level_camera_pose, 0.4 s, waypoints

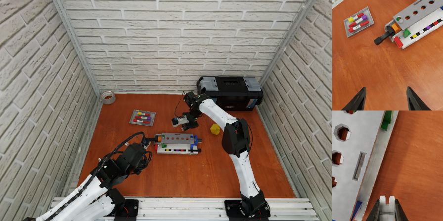R 115 825 525, -32 94 -9, -32 -2 95, 19. L -122 722 305, 14 77 62, 84 24 -49, 57. Camera 895, 1 78 62, 100 -1 0
R529706381468594491468498595019 L469680326514577562584524451057

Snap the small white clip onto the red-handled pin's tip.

R524689377458591494491503600000 L481675322507564577581542458058
